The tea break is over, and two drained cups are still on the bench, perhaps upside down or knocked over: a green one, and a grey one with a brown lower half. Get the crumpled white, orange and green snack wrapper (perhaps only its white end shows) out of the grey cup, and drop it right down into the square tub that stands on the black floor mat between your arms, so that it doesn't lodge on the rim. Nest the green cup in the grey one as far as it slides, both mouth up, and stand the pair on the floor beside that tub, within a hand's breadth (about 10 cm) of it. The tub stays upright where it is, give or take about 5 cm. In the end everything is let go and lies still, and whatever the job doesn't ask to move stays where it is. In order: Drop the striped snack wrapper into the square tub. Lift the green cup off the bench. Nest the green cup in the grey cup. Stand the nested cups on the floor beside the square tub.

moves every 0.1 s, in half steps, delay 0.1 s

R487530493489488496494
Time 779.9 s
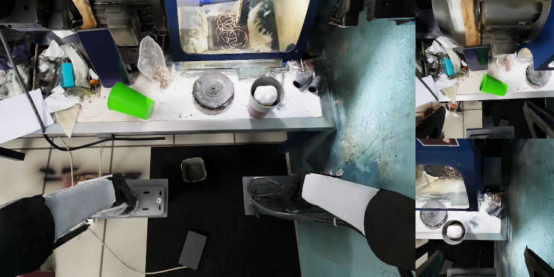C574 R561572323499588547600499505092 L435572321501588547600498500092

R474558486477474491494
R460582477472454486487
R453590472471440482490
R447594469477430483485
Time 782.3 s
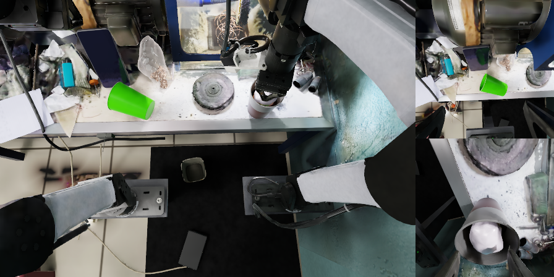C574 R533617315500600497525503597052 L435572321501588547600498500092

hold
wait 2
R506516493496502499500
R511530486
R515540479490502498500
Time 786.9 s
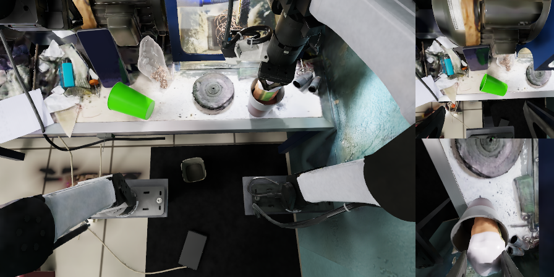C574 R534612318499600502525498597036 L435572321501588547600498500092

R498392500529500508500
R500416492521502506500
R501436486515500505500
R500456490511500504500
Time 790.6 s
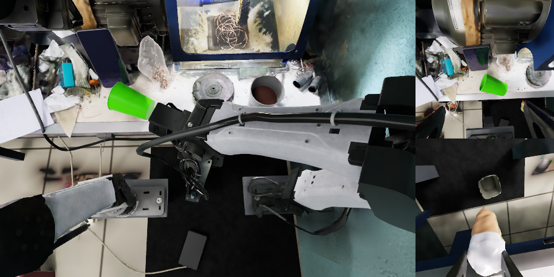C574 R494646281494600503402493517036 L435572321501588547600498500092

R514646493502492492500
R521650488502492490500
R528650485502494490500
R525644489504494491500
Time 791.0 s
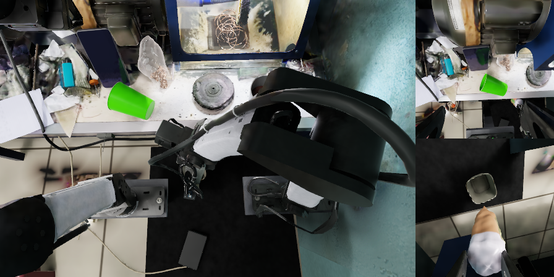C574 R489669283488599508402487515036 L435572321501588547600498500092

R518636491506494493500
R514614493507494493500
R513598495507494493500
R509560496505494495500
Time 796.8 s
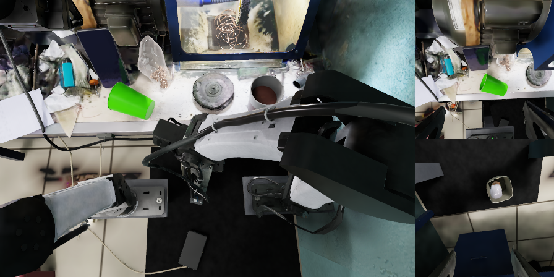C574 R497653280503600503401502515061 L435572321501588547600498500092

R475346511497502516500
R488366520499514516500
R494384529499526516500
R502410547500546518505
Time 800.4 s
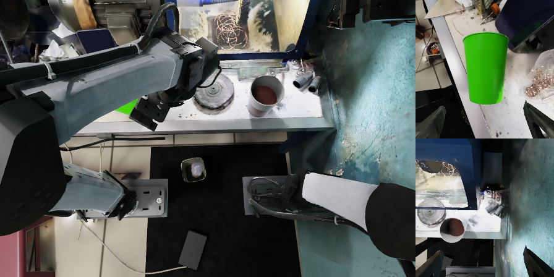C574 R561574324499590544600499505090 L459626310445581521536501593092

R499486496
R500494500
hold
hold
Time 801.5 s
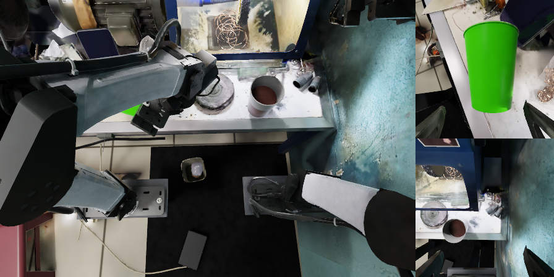C574 R560572323498588547600499505090 L458633309443580520537503593092

L472526506
L473520505
L478514510
L483510513498502502500
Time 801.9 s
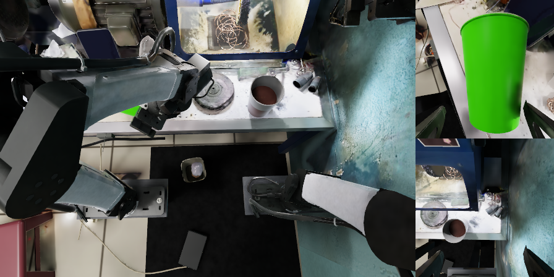C574 R560572323498588547600499505090 L455638310443580520536503593092

L485508515500502500500
L485506513
L485506513500500500500
L485506511
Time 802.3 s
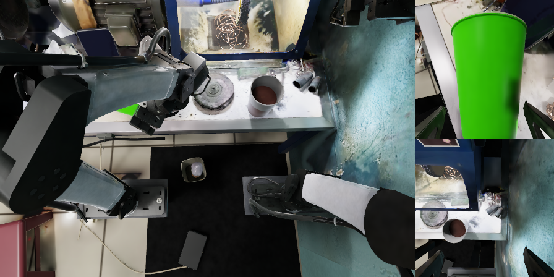C574 R561572323498588547600499505090 L454640312444580521536501593092

L487504505
L489500502
L491498502498500502495
L491498502498498502495
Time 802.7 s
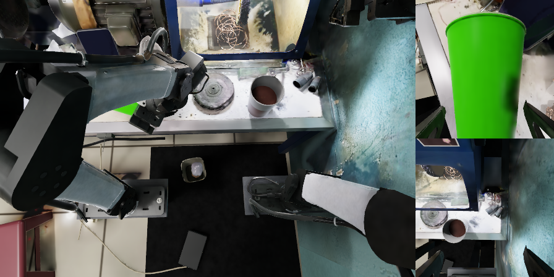C574 R561572323498588547600499505090 L454641313444580521537501593091

L493498503500500500491
L497498504500500500491
L498498502500500500491
L500498502500500500491
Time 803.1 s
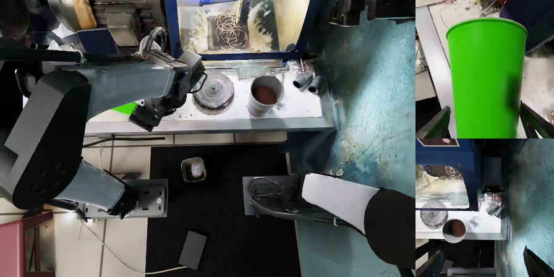C574 R561572323498588547600499505090 L453641313443580521536502593079

L500498502502500500491
L502498502502500498491
L502498500500500498491
L500498500500500498491
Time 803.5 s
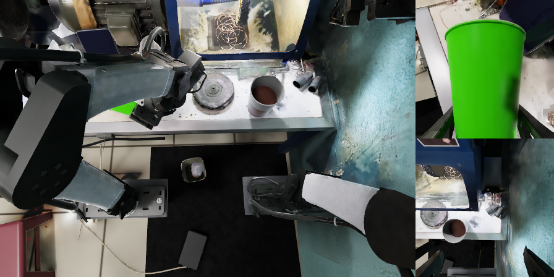C574 R561572323498588547600499505090 L453641313443580521536502593066

L502500500500500498491
L502500500500500498495
L502498500500500498495
L502500500500500498495
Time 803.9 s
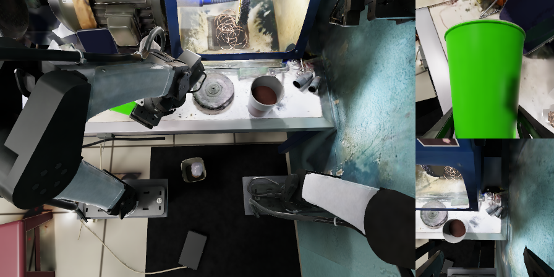C574 R561572323498588547600499505090 L453641313443580521537502593065

L502500500500500498506
hold
hold
L506478501503500496500
L512456502505500495500
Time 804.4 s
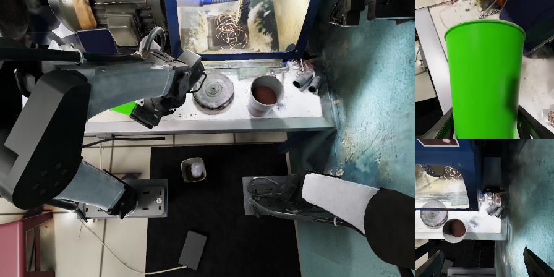C574 R561572323498588547600499505090 L453641313443580521537502593065

L513432495498506489500
L516418491493514482500
L519414488486528470500
L518418483478542461500
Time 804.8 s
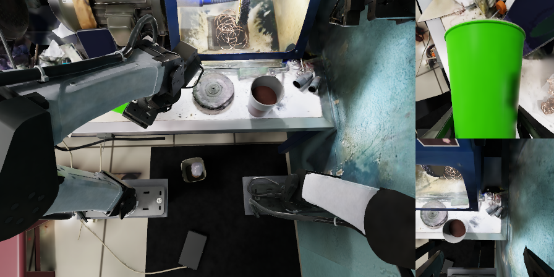C574 R561572323498588547600499505090 L452631310447583520540503592065

L517432475472556455500
L523444470471568451500
L526464463474576450500
L531478459480582449500
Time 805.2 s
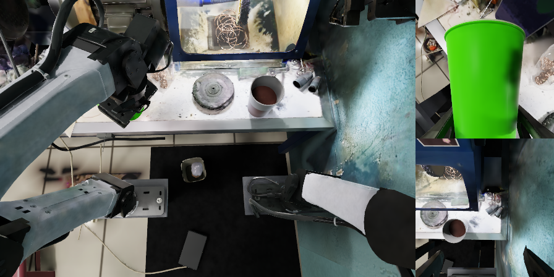C574 R561572323498588547600499505090 L451621305471594519559502581065

L537484467492586449500
L543490468498588451500
L548496473505590454500
L553494482516590454500
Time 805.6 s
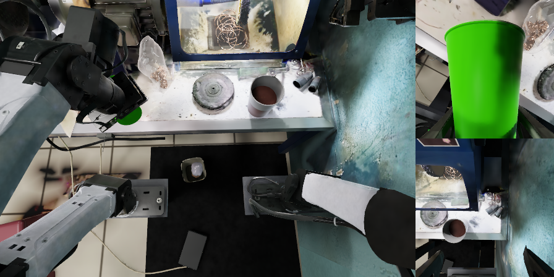C574 R561572323498588547600499505090 L453617301501597522582486556065

R473514503497482504495 L557492489525590456500
R448528506493466507495 L560488494533592458500
R413538506493442513494 L564486497539590461500
R384544507492424517494 L565482501545588462500
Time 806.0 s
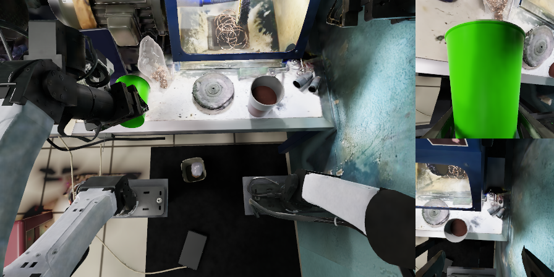C574 R557573324495589546599500511085 L457617299528592527592466519065

R369540501496414522494 L564474505552586466500
R362534498501408523494 L563470509556584467500
R360530485503408525494 L563462519561580470500
R360526475505406527494 L562456525565578471500
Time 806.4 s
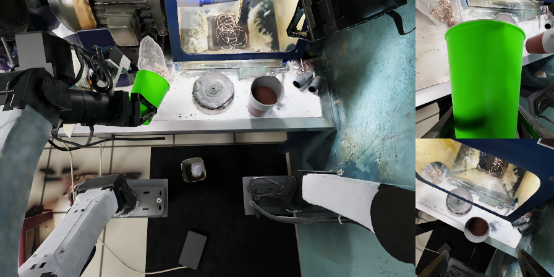C574 R539578324470588536587509549076 L463615301551580532586455474065

R363520463506408532494 L559452533569574473500
R362518457507408534494 L554448536570570476500
R366512448509410537494 L551446539574566479500
R369508440510410539494 L550444543576564479500
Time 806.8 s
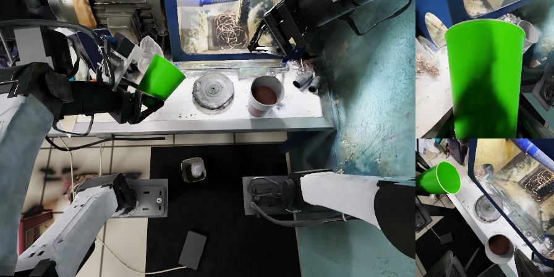C574 R520581320447582519555517582068 L470610308569564536566466433065

R387496442512420539494 L550446543576562479500
R403484447515430538494 L551448541573560481500
R434486462510454529494 L547454530565552481500
R460492475506472520494 L547460520557548479500
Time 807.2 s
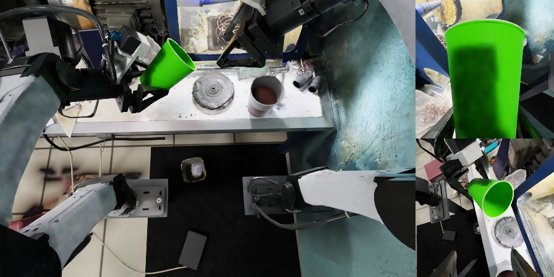C574 R504580313431573501519517597059 L474607316580548535544491411065

R479498485501484513494 L537462510541534482500
R484502487498488510494 L528468502524524484500
R486504489498490508494 L521470498513516486500
R486504489498492508494 L519474498507512487500
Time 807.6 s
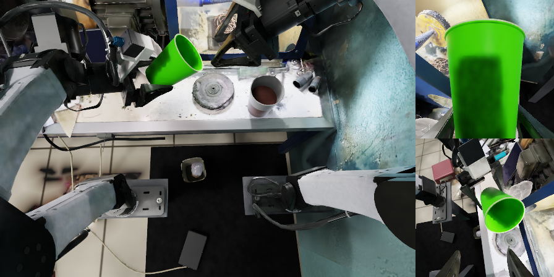C574 R502579312428569499512515598050 L477605318586539532532508406065

R490506490497494505494 L518476500504512489500
R493504493497496504494 L516476499502510488500
R497502495500498502494 L514478501504508491500
R498502498500498500494 L508482500502504492500
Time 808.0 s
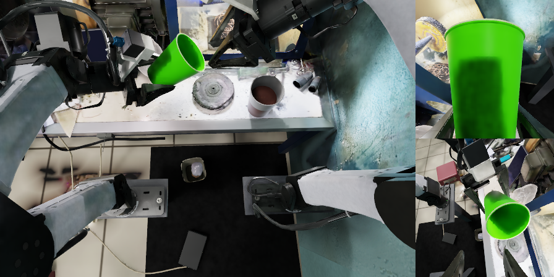C574 R500580311426567496509516598041 L478604318588536530529509405065

R500500500500500500494 L506488501
L502494502
hold
hold
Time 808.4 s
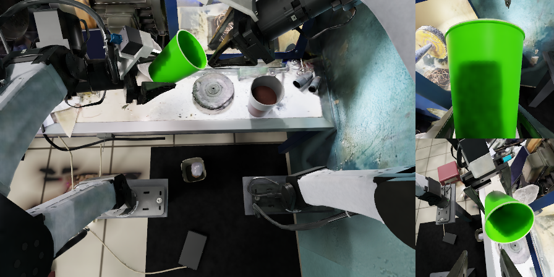C574 R500580311426567495508516598035 L479602318590533529527509404065

hold
R484522497496500499500
R473538494492500498500
R472544486488502498500
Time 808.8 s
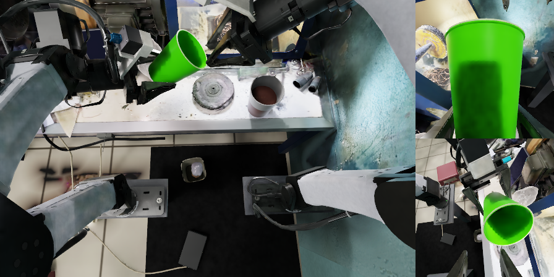C574 R498582311426567495507515599035 L479602318590533529527508404065

R476536489490506498500
R477528493492506498500
R481520494495506497500
R485514495496506497500
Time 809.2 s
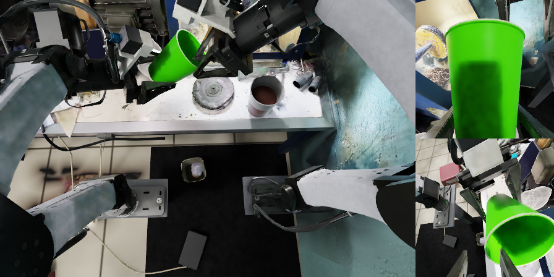C574 R493588310425566492505518598035 L479602318590533529528508404065

R493510496497508495500
R494506499499508496500
R493500503503506496500
R493498505504506499500
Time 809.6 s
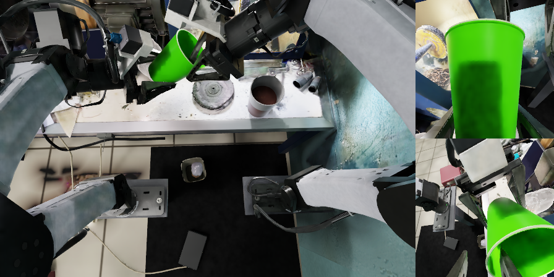C574 R490590310425566491506520598035 L479602318590533529528508404065

R491498504504506499500
R491500502505506497500
R498498502503506496500
R504500501503506496500
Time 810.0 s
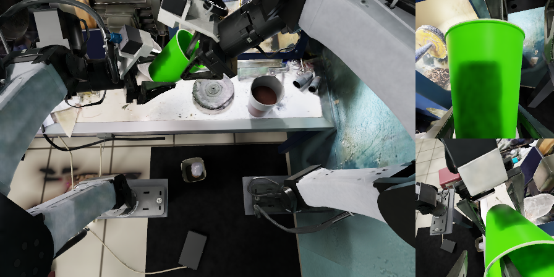C574 R487589310424565493505518598035 L479602318590533529528508404065

R506500501503506496495
R506498501503506496495
R506496501503506496491
R506496501503504496491
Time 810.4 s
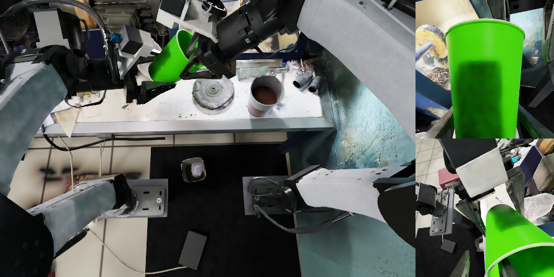C574 R487590310424565493506518598029 L479602318590534529528508404065

R506496501503504496491
R504496501502502498491
R502498498500502500491
R500498498500500500492
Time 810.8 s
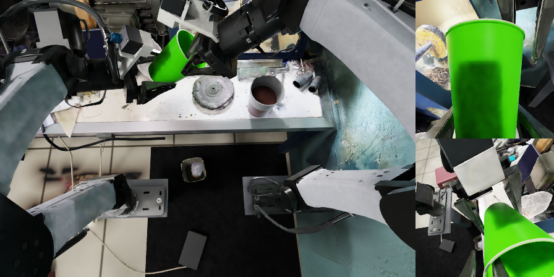C574 R488590311425566495509516598015 L479602318590534529527508404065

R499498496500498502494
R499496494499498504495
R497496493499496504495
R497496493500496502495
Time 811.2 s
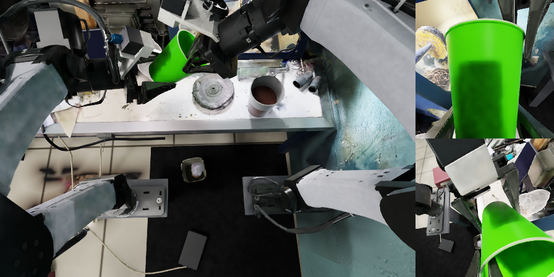C574 R488590311426567497510516598008 L479602318590533529527510404065

R497496495502496502495
R497496495502496502506
R499496496
R499496496
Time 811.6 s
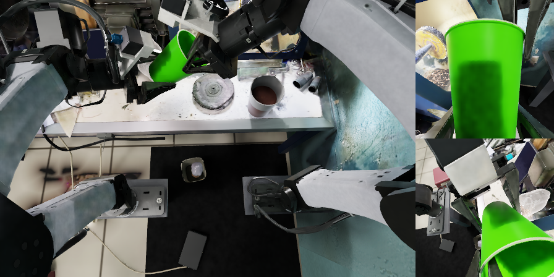C574 R488590311426567496511517598008 L479602318590533529527510404065

R499496496
R499496496
R499496496
R498496498
R498496498
R496496497 L500500498498500500527
R498496498 L500500498498500500527
L500500500502500502514
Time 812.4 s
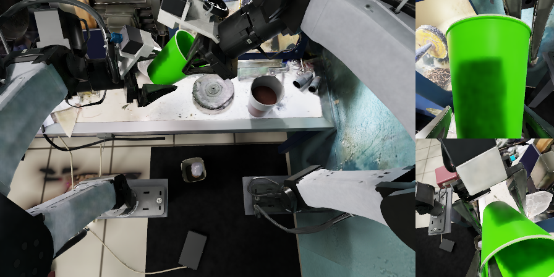C574 R487589310425566495507516598007 L479602318590533529528508404084

R502506509496506497500
R504508509497508495500
R504508509497508495500
R504508509497506495500 L485488505509502504500
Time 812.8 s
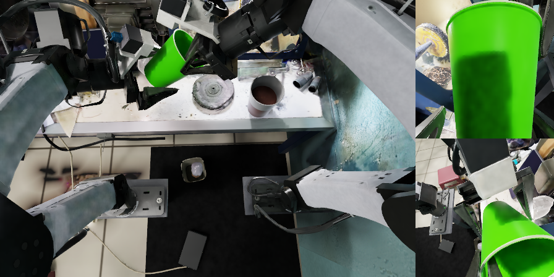C574 R487588309424565494505515599007 L479602318590534529528507404091

R504508509497506495500 L470476508513502505500
R519508506509500486500 L453468509519502506500
R535508501521494476500 L444466505523502507500
R565516491536486463500 L440462502516498510500
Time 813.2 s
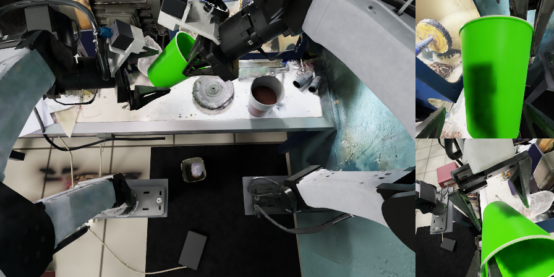C574 R489590309427568494507517598007 L474600316589537528529502404091

R591518486548476457500 L438456503514492513500
R614496493560474455500 L434452505502480521500
R630486504565474454500 L432456504486468528500
R638486514560472447500 L432458502471458533500
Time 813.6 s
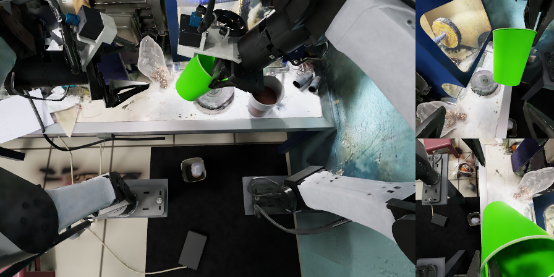C574 R503592304443582501501499600007 L465594316585542533536501407091

R637488518554470438500 L432456502460448535500
R631500529539464430500 L432458504456438534500
R630508533527462428500 L429462508455430531500
R616522530510460433500 L429460508457424528500
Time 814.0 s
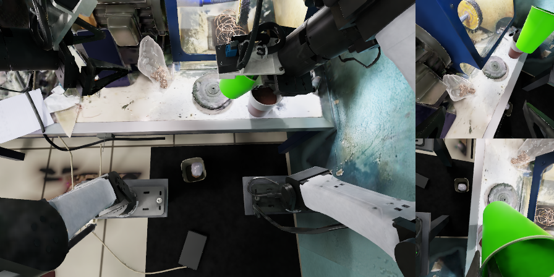C574 R523592304468594513485482597007 L455585317566561543557496418091

R603536525495462438500 L431458510460418526500
R570524519494472458500 L435456509465416521500
R542508515499480473500 L439454510469412520500
R522496511503488486500 L441458510474410517500
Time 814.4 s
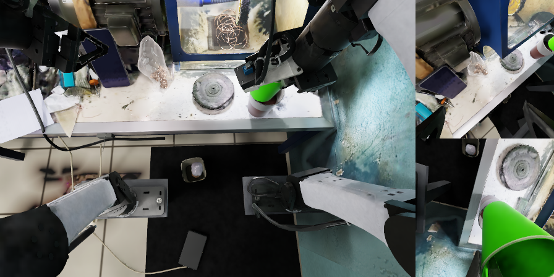C574 R535597307492599508467490594007 L446578319539577550584493446091

R515496507502492492500 L438460512476410516500
R511496508501496494500 L441482508475416511500
R511496508501496494500 L445498507477424512500
R509496508 L460504504484446509500
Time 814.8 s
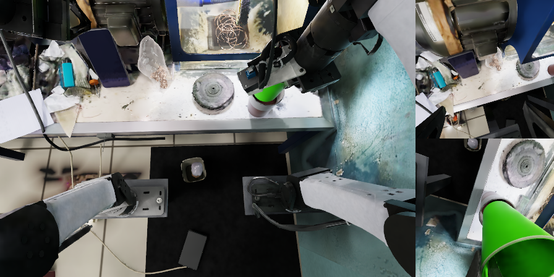C574 R537597307495600508463491593007 L439572320513586550598495482091

R505496505 L471500502493466507500
R504496503 L481496502499482506500
L489494502501490504500
L491492502501494504500
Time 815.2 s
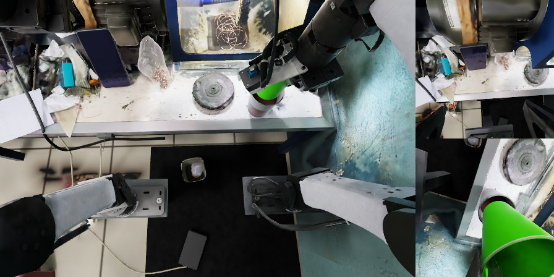C574 R538596308496600509462491592007 L436573320504589546600496499091

L493492503501496504500
L495494503
hold
hold
